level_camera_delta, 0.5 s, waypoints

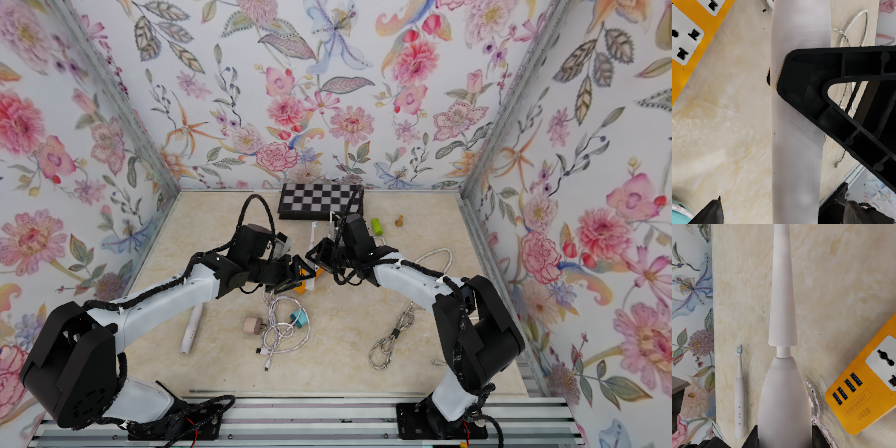R -64 661 420, -75 57 33, 60 80 1, 23. L -78 659 354, 75 63 19, 65 -76 -1, 61. Camera 796, 0 77 63, 100 -1 0

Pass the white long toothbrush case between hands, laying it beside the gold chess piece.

R632523509488527466477 L424490470540551553511
